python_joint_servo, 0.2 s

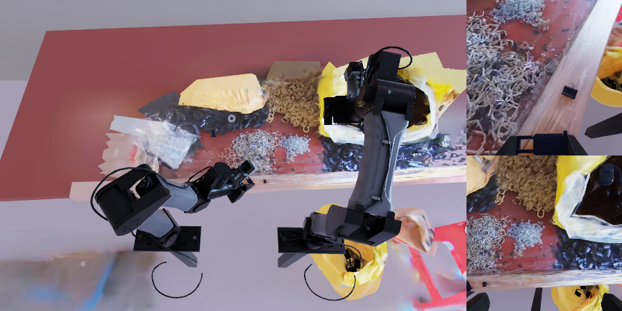R joints -13 76 99 -84 -5 -12, 276 -274 306, 48 -1 -88, 0 -100 1, 92. L joints -51 80 12 35 8 4, 190 -27 29, 42 -71 -56, -86 -51 1, 41. Camera -179 13 939, 46 1 -89, 1 -100 0
right.servo_j([-0.222, 1.332, 1.730, -1.464, -0.087, -0.207])
right.gripper.move(0.092)
left.servo_j([-0.887, 1.404, 0.209, 0.606, 0.132, 0.067])
left.gripper.move(0.041)

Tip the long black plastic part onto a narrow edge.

left.servo_j([-0.886, 1.338, 0.235, 0.503, 0.135, 0.067])
left.gripper.move(0.037)
